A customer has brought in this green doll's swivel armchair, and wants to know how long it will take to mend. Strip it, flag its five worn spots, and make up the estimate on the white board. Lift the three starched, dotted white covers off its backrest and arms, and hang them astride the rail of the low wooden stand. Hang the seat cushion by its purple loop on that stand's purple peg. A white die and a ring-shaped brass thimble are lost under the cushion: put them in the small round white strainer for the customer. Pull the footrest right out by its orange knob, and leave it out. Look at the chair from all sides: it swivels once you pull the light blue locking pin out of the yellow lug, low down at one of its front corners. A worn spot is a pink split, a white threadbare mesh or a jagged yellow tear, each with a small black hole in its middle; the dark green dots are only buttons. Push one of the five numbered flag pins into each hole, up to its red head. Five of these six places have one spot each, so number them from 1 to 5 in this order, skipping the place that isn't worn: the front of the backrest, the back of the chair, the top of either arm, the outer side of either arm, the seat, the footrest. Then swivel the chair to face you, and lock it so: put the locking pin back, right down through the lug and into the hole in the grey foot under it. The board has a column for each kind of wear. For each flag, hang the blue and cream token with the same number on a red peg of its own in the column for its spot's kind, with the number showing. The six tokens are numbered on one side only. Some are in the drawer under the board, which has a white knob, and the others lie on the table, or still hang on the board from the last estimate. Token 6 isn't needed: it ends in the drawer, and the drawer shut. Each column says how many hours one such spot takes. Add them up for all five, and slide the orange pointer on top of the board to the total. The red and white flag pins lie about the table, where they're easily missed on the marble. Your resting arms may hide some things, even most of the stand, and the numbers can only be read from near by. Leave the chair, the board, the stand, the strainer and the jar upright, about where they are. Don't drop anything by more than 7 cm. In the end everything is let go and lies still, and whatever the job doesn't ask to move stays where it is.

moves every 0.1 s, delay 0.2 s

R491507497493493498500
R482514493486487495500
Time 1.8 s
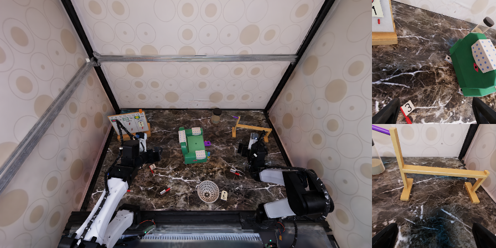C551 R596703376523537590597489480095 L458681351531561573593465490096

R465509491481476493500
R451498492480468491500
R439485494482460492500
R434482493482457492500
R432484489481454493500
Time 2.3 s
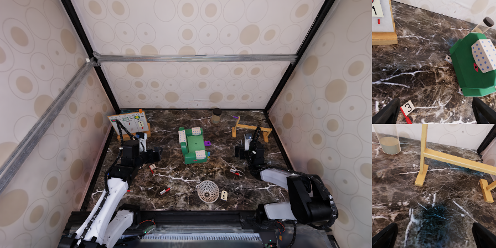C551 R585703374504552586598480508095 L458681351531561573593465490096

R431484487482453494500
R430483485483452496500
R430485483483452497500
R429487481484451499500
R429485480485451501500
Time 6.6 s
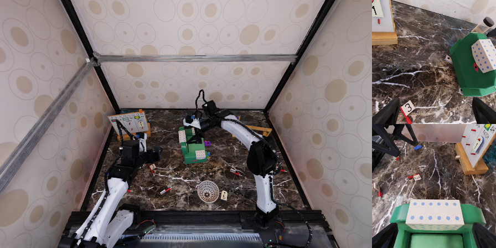C551 R501680374417555490488501599095 L458681351531561573593465490096

R498504501
R500503502
R500502502
R500503502
R501502501
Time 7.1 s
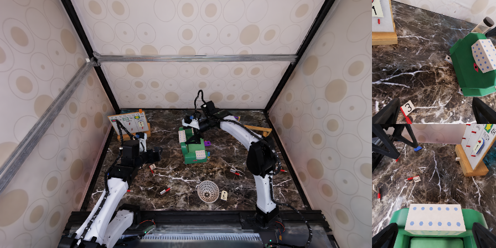C551 R500681374417555490488501599095 L458681351531561573593465490096

hold
hold
R501502499
R501501499
R501501499500501499475
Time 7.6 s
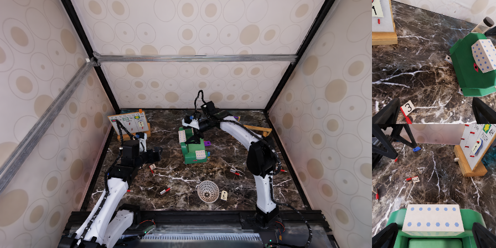C551 R499681375416554491489500599095 L458681351531561573593465490096

R501501499500500499475
R501500499500500500486
R500499499500500500494
R500499499500500500495
R500499499500500500495
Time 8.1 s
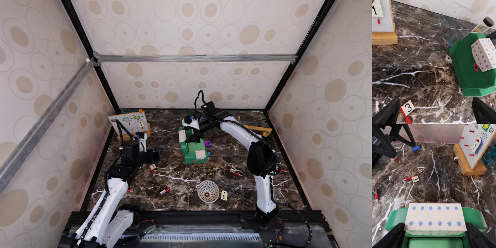C551 R500682375417554491490501599075 L458681351531561573593465490096

R500499499500500500504
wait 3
R501497497498500499500
R502494495497500498500
R501485493495500497500
R500475493495500497500
R498460500498501499500
R496451507501502501500
R514463519504511501500
R532481526505518500500
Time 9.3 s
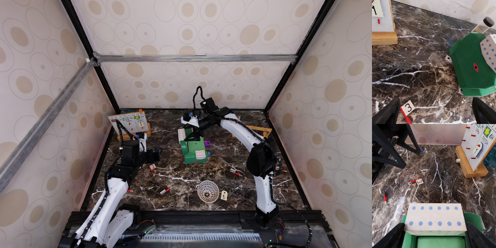C551 R499669373418556492490501600075 L458681351531561573593465490096

R554502527502525498500
R567497533506530499500
R573489535510532501500
R572486534511532501500
R571488534511532502500
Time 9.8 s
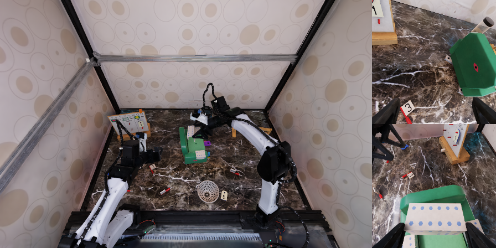C551 R518672376423562512518504598075 L458681351531561573593465490096

R572493534510533502500
R573495534510533502500
R574493533511533502500
R574490534512533502500
R575489533512534502500
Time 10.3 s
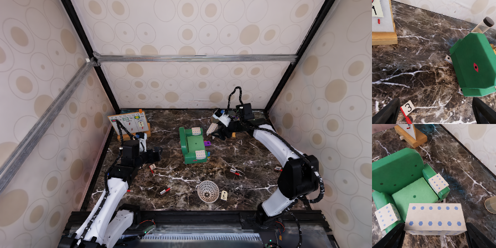C551 R547676382436564544556500583075 L458681351531561573593465490096

R576489533513534503500
R577489532513534503500
R579489531514534503500
R580486531515535503500
R581485530517535503500
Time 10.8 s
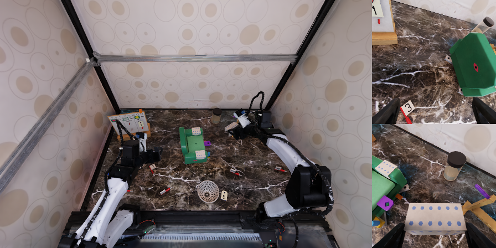C551 R575681388461562568586497552075 L458681351531561573593465490096

R582483529518535503500
R583482528519535503500
R584483528519535503500
R581487528518533503500
R579494526516532503500
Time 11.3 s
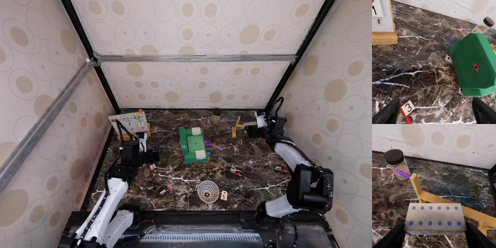C551 R603683394493553585599497510075 L458681351531561573593465490096

R561502520513523501500
R544506516511516500500
R525506511508508499500
R516505509506504499500
R513497508506502498500
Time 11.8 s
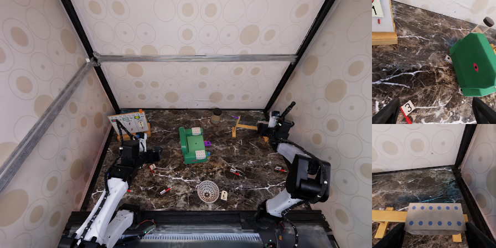C551 R621690398514549586599501484075 L458681351531561573593465490096

R513493508506502498500
R513491508506502498500
R513491508506502498500
R513492508506502498500
R513492508505502498500
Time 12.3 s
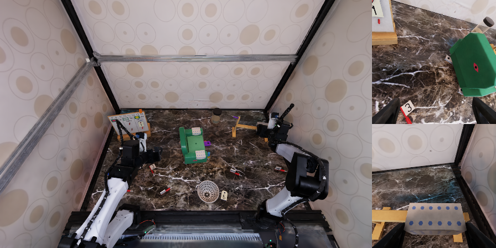C551 R621692398514548586599501484075 L458681351531561573593465490096

R510492507505502498500
R506491506504501498500
R503490505504500498500
R502492504
R502495503
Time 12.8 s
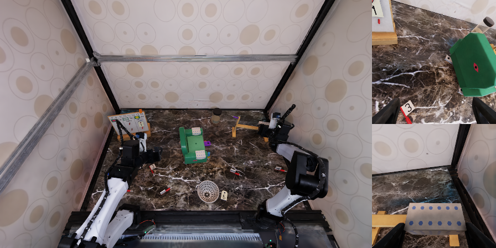C551 R623691399516545588598501482075 L458681351531561573593465490096

R501496502
R501498501
hold
hold
hold
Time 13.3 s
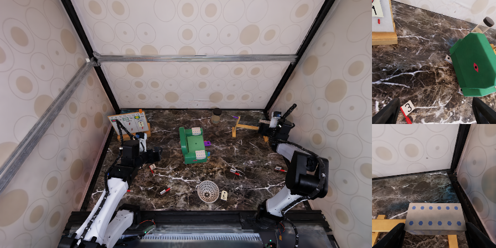C551 R624689400516543589598500482075 L458681351531561573593465490096

hold
R501504500
R502507500
R502510500
R501511500
R499514500
R498518499
R498524497
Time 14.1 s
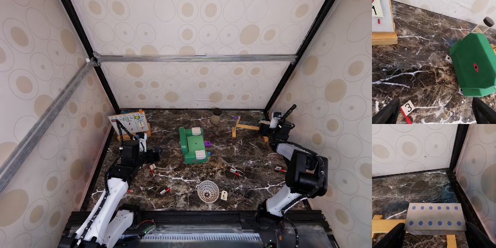C551 R625691401517543589598500481075 L458681351531561573593465490096

R497529496
R497533494497500502500
R496533492494500502500
R495535491493500503500
R496524493496500502500
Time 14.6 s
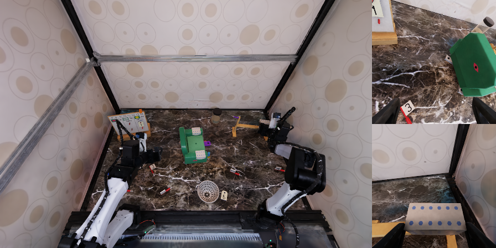C551 R626696402517540590598499481075 L458681351531561573593465490096

R497520494497500501500
R497521494497500501500
R497522493497500502500
R497520493
R497516494
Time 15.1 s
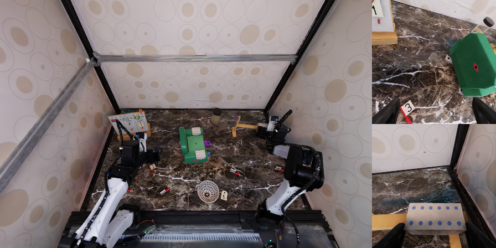C551 R625700402517542589598499481075 L458681351531561573593465490096

R497513494
R497511494
R497510494
R497511494
R497511494
R497510495
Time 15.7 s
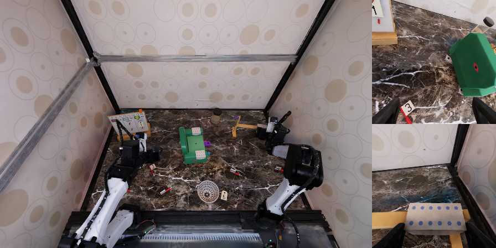C551 R625702402517542589598499481075 L458681351531561573593465490096

R498508496
R498506497
R498503499
hold
hold
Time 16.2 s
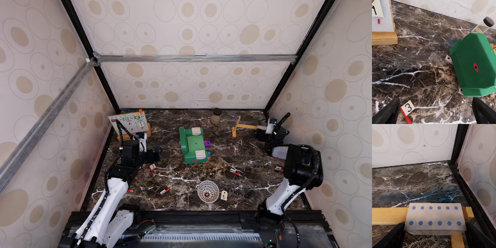C551 R625704400517543588598500481075 L458681351531561573593465490096

hold
R499501500500499500514
R499501500500499500512
R499501500500500500509
hold
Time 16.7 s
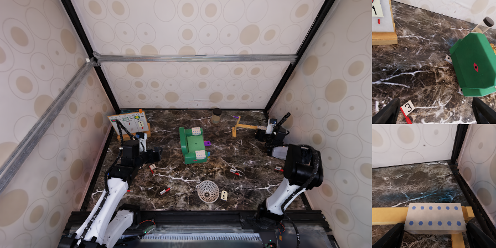C551 R625704400517544588598500481087 L458681351531561573593465490096

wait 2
R499498493498500500500
R498496486497500501500
R490488476496501502500
R482474470497502502500
R464470476498501502500
